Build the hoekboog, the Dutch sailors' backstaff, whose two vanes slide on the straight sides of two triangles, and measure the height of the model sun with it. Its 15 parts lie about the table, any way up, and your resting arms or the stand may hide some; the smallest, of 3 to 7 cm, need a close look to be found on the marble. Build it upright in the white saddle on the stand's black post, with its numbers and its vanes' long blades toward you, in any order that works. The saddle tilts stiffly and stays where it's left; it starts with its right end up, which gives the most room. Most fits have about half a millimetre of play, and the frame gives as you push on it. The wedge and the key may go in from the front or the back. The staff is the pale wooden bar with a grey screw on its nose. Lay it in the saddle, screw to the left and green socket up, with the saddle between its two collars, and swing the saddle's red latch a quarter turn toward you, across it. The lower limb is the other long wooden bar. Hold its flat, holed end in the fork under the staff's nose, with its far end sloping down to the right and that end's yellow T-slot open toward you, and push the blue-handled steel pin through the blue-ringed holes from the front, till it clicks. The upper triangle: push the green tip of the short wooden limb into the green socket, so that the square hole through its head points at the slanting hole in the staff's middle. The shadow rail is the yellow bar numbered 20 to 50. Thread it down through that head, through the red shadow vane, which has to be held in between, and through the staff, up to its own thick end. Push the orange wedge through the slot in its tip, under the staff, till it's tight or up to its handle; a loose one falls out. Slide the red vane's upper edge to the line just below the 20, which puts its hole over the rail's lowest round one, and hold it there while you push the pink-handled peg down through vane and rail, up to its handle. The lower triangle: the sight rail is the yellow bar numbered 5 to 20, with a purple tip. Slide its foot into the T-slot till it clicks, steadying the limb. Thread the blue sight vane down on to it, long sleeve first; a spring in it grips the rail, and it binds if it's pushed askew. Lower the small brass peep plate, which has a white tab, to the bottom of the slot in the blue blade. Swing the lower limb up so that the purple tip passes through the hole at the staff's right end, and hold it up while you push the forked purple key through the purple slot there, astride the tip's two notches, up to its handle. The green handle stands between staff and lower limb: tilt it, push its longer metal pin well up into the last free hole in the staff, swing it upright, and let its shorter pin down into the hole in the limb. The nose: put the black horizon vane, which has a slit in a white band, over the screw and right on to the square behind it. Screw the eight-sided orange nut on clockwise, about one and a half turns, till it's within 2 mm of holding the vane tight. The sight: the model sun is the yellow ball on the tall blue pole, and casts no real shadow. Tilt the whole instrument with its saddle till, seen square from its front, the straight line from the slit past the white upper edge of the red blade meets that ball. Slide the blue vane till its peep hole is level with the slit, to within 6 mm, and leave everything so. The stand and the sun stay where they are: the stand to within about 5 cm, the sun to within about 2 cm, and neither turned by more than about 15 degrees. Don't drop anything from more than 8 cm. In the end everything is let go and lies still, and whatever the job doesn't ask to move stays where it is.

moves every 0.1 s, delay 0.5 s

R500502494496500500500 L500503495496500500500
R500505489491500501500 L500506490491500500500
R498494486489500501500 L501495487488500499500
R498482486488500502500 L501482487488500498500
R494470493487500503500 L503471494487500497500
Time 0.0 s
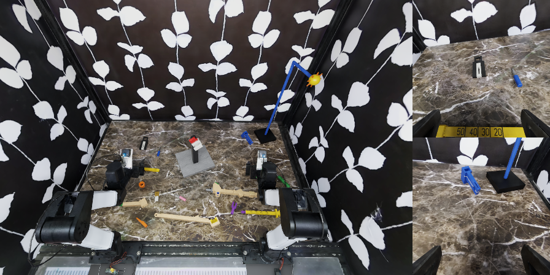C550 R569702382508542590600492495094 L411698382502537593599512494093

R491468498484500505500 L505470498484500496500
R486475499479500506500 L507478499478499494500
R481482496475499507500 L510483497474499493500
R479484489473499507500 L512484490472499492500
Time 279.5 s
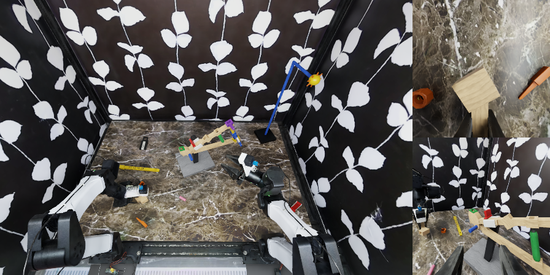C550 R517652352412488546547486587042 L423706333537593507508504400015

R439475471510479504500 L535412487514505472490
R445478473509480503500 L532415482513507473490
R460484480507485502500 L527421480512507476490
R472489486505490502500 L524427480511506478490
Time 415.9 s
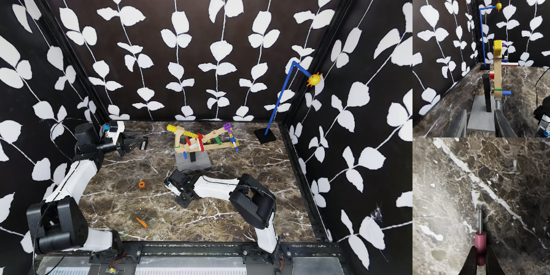C550 R473718340473595517552499586011 L436644375591507540539511409032

R505493497499500497491
R508484496499499495491
R511475496499498494491
R514461501504494491491
R514448507509489489491
R516433514516482485491
R520425518521476481491
R526421518523472476491
R531419515524470473491
R531419513523469472491
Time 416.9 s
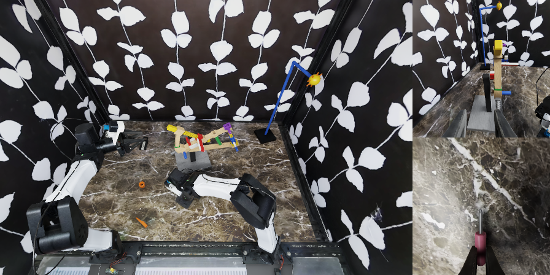C550 R476715339479597514549498587011 L436644375591507540540511409032

R533419513522468473491
R533421516521470474491
R532424518520471476491
R533429519518474477491
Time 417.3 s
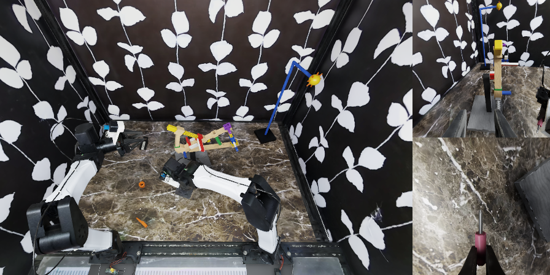C550 R478696345488595528528476593011 L436644375591507540540511409032

R534433519517476477491
R537437517516478477491
R538439516515480477491
R539439513514481476491
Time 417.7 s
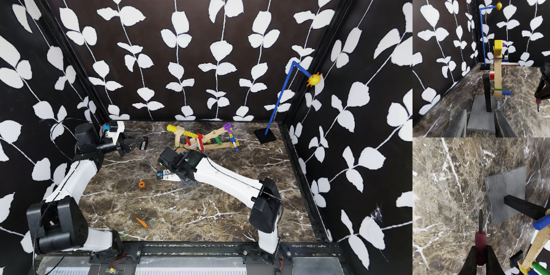C550 R482675350496589545492455589011 L436644375591507540540511409032

R540438511514481476491
R538441514514482476491
R536446517514483476491
R529454528513485480491
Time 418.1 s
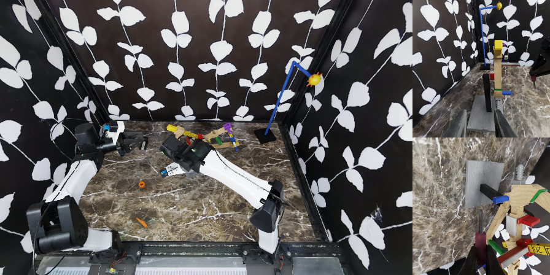C550 R487659356500582557462448576011 L436644375591507540540511409032

R522464537512487483491
R516477547510490487491
R509487554509493489491
R504496551507495492491
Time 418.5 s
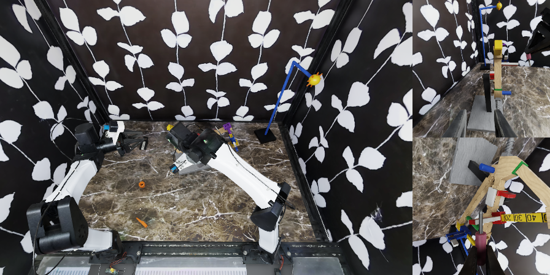C550 R495644361503575566439449560011 L436644375591507540540511409032

R501498545507496494491
R498501529506497497491
R495501519506498499491
R494505507503499499491
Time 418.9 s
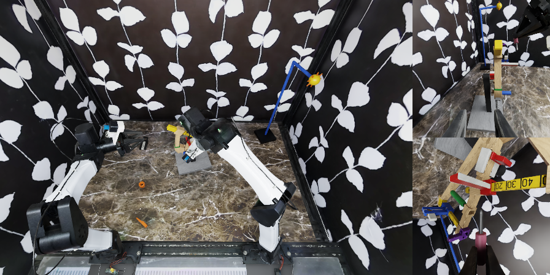C550 R503636373506568573426454549011 L436644375591507540540511409032

R495505500502500499491
R497499497
R498495497
R499489497503500501491
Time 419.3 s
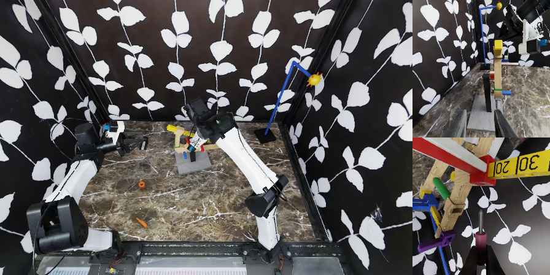C550 R504639387509565575422458546011 L436644375591507540540511409032

R501486497504500502491
R501487497504501501490
R501487497504501501491
R501487497503501501490
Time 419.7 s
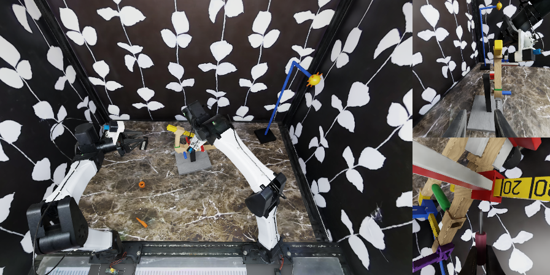C550 R503644388510566574420460546011 L436644375591507540540511409032

R502488497503501501491
R504488498503501501490
R504492498
R503495498
